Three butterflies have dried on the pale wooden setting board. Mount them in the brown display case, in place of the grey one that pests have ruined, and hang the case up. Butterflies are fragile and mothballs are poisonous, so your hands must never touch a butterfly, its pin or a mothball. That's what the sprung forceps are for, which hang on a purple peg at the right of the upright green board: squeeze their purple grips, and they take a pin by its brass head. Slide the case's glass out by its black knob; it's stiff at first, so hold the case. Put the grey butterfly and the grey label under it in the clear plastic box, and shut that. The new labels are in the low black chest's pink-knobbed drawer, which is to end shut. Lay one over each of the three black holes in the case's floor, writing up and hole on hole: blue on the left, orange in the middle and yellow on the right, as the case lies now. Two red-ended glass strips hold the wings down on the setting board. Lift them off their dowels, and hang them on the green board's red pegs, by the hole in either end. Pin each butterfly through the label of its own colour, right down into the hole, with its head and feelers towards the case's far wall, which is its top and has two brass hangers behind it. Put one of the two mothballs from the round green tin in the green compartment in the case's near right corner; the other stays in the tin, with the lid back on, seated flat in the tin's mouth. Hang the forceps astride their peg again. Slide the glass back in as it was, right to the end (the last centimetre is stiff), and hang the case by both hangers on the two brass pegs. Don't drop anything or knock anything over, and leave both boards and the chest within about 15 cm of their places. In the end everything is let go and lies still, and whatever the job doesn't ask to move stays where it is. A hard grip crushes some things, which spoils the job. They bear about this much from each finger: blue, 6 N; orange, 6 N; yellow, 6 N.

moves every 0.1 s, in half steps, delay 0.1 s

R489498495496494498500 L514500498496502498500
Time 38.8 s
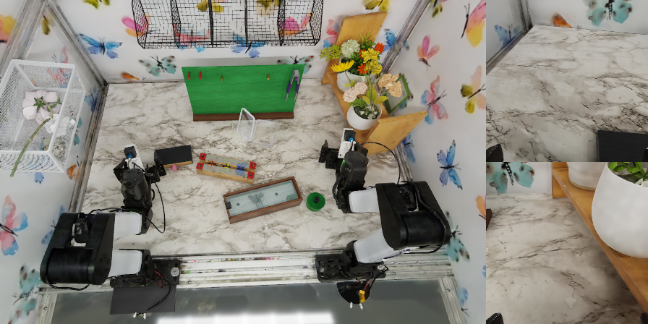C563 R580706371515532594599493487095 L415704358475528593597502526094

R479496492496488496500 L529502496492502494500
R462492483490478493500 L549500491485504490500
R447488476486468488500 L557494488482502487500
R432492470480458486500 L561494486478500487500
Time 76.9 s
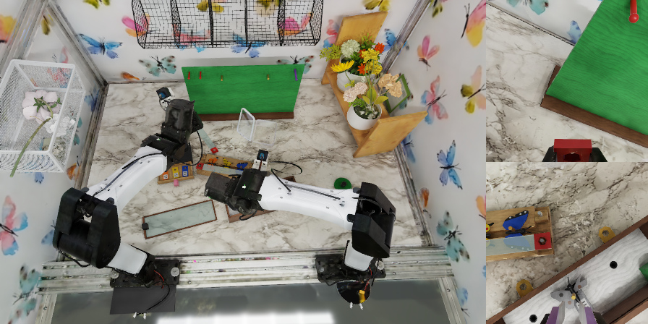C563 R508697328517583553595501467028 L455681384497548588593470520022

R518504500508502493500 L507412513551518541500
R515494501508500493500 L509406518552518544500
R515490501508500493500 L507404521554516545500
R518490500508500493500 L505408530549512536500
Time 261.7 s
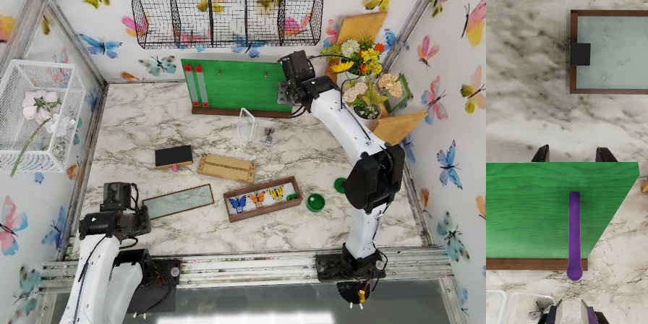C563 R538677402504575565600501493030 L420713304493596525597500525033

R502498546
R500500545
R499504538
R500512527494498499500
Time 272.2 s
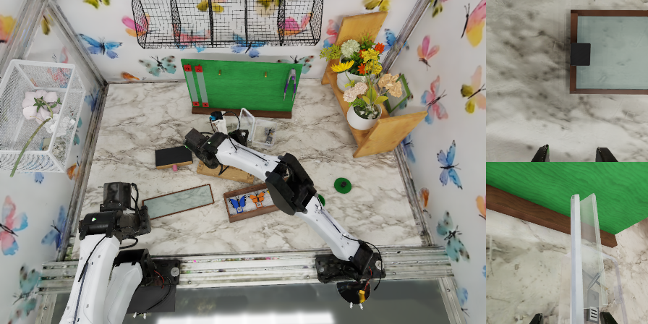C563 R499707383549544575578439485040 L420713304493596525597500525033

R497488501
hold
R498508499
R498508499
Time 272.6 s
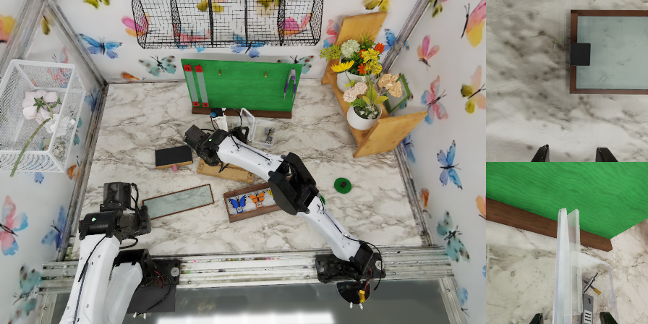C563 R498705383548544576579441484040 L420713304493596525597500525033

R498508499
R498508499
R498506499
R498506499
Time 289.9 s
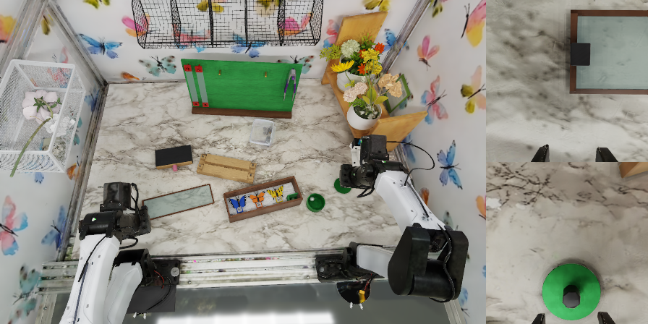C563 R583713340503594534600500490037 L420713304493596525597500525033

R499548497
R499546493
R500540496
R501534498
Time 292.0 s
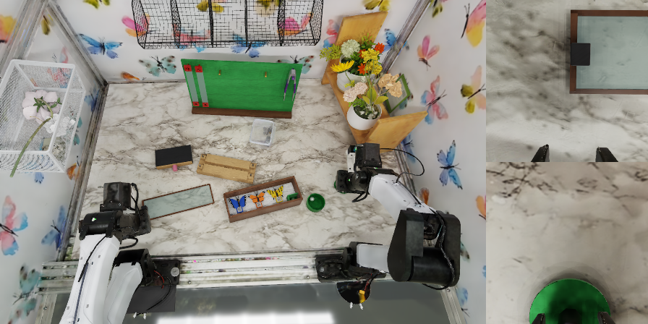C563 R584723340503594533599500490037 L420713304493596525597500525033

R499502497501500498471
R501488498501500498485
R501474498500500500494
R499450497500500500494
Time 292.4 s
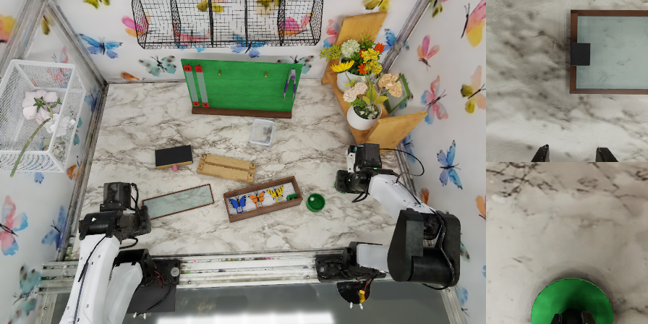C563 R583723339503595532599500490016 L420713304493596525597500525033

R496428500501498498494
R485414499506492496490
R475418487506488496490
R455442460502478496490
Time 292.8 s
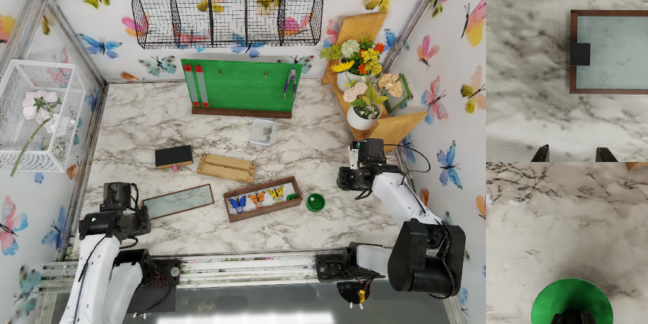C563 R582714340503594535600500492015 L420713304493596525597500525033

R443460445498470495490
R447474449496472494490
R446488442496470496490
R451500437493470496490
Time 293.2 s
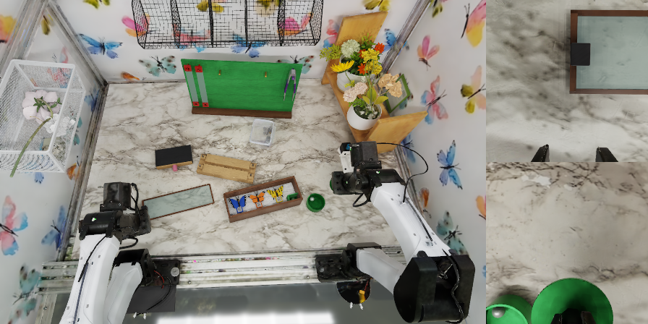C563 R571709332498593535599498510015 L420713304493596525597500525033

R451502437494470499490
R468498457496480498490
R472498466497484501490
R475500470497484501490
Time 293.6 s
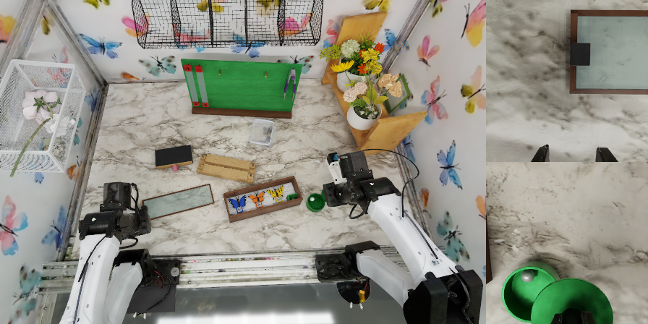C563 R566709326494594533598498522015 L420713304493596525597500525033

R473500469499484502490
R476498472499486502490
R480496477499488502490
R487496482499492502490
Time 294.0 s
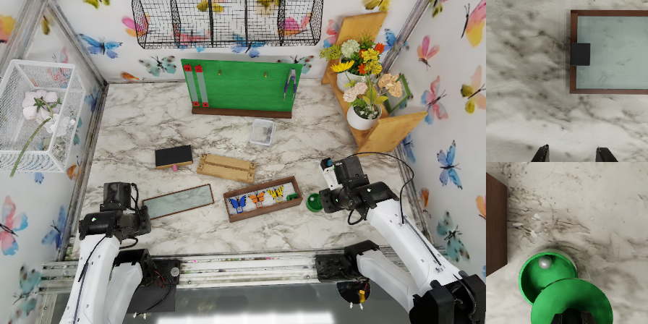C563 R563710322492594532596498529015 L420713304493596525597500525033

R487496482499492502490
R485496481501492503490
R483496480500492504490
R485496481500492504490
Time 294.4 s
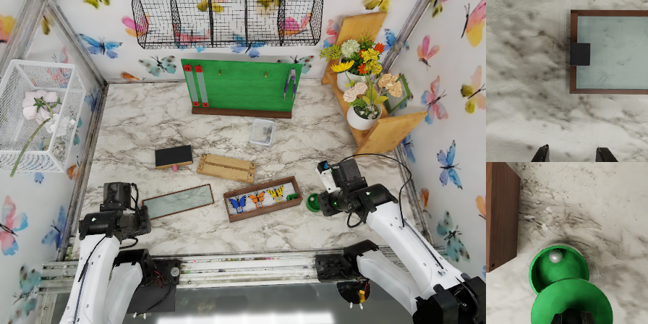C563 R561710320490594532594498534015 L420713304493596525597500525033

R488496487
R491496491
R495496493
R495496493
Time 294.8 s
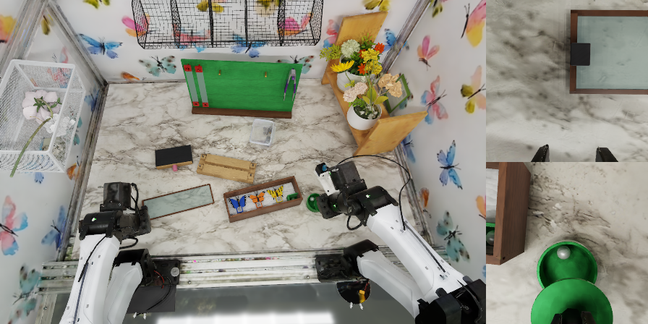C563 R560710319489594532594499535015 L420713304493596525597500525033

R495496493
R496496494
R496496496
R497498496
hold
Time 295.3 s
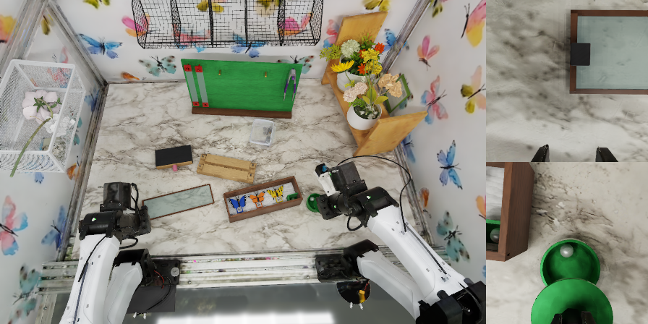C563 R559710319488594531593500536015 L420713304493596525597500525033

hold
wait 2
R497506510
R493512519
R491518527
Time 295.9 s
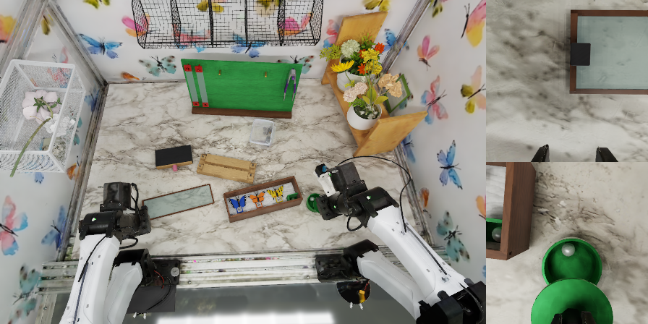C563 R559711319488595530593500536015 L420713304493596525597500525033

R488520532
R490516533
R492510530506500501490
R492510525
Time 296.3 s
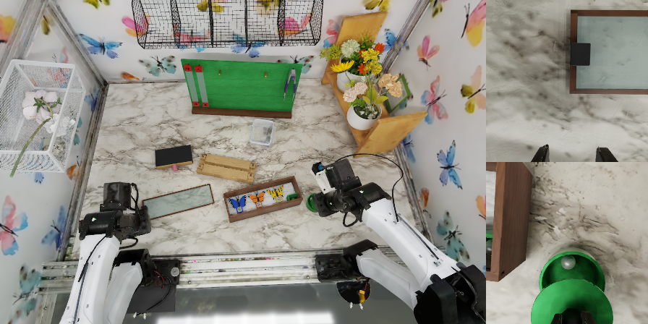C563 R558713322488595530593500536015 L420713304493596525597500525033

R494512521
R496512518
R497514514
R498516513
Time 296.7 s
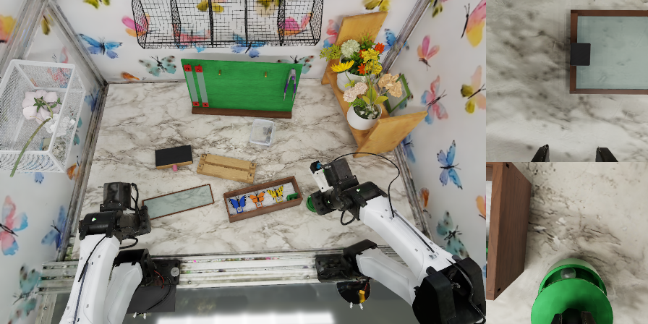C563 R557715323488595530593500536015 L420713304493596525597500525033

R499512511
R500508509
R499502511
R500502509
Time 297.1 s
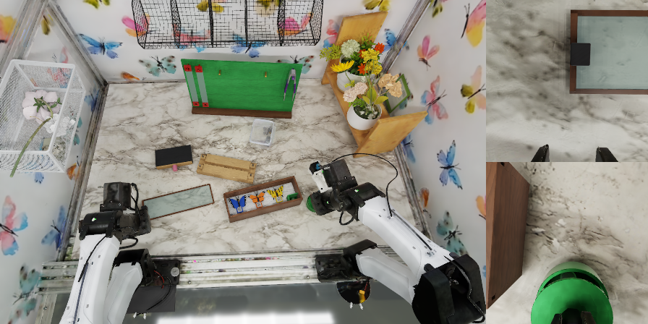C563 R557716324488594531593500536015 L420713304493596525597500525033

R499502506
R499502506
R500502504
R500502504
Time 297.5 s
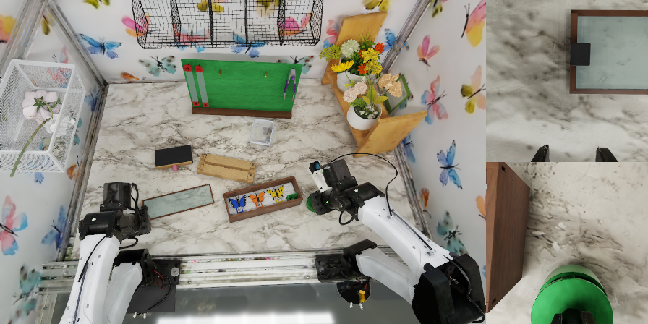C563 R557717324488594531593500536015 L420713304493596525597500525033

hold
hold
hold
hold
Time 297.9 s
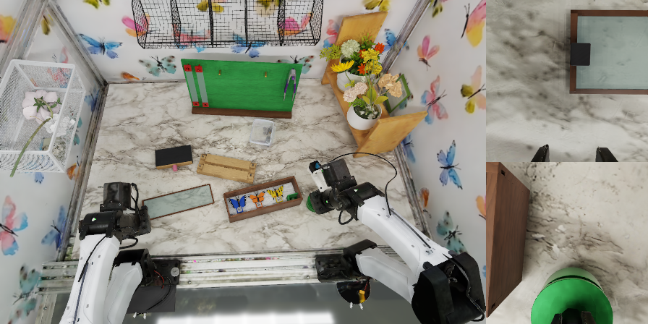C563 R557717324488594532593500536015 L420713304493596525597500525033

hold
R501504498
R501506498
R503508499
R504508502
R503508504
R503510504
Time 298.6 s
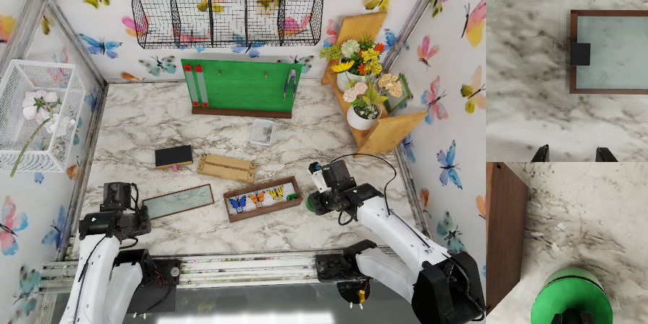C563 R557718324488594531593500536015 L420713304493596525597500525033

R502508501
R501504503
R502504501
R504504502
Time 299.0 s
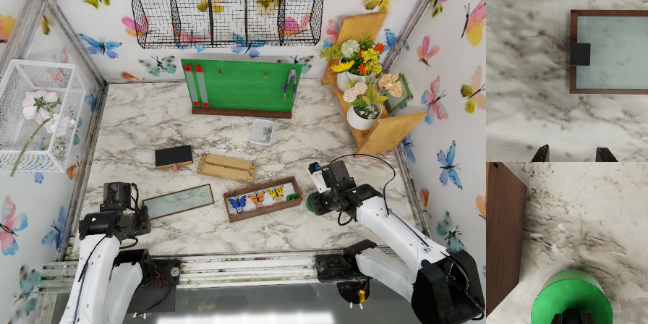C563 R557719324488594532593500536015 L420713304493596525597500525033

R504504502
R504504502
R502504501
R503504499
R503504499
R503504499
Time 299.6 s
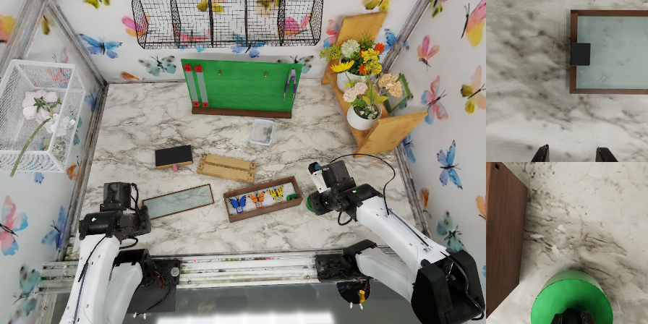C563 R557719325487594532593500536015 L420713304493597525597500525033

R503504499
R503504499
R503504499
R501504498 L499500511
R501504498 L497498523
R502504496 L494494544502500501500
R502504496 L491490558506500501500
R502504496 L491484563511500501500
